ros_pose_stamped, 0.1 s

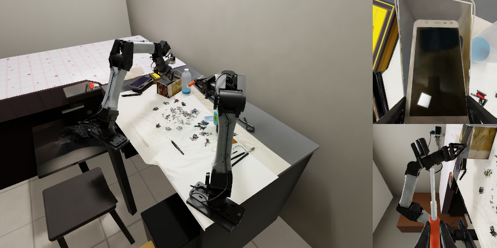R 388 51 233, 9 100 -1, 3 -1 -100, 14. L 523 376 108, 41 4 -91, -1 -100 -5, 80. Camera -391 -467 717, 62 47 -63, 60 -80 0
right_pose: {position: {x: 0.3877, y: 0.0513, z: 0.2334}, orientation: {x: -0.711, y: 0.019, z: -0.042, w: 0.702}}
right_gripper: {position: 0.0141}
left_pose: {position: {x: 0.5235, y: 0.3758, z: 0.1082}, orientation: {x: -0.977, y: 0.012, z: -0.209, w: 0.023}}
left_gripper: {position: 0.0797}

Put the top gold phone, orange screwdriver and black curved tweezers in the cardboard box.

right_pose: {position: {x: 0.3877, y: 0.0513, z: 0.2332}, orientation: {x: -0.711, y: 0.019, z: -0.042, w: 0.702}}
right_gripper: {position: 0.0000}
left_pose: {position: {x: 0.5208, y: 0.3760, z: 0.1023}, orientation: {x: -0.978, y: 0.011, z: -0.206, w: 0.022}}
left_gripper: {position: 0.0381}
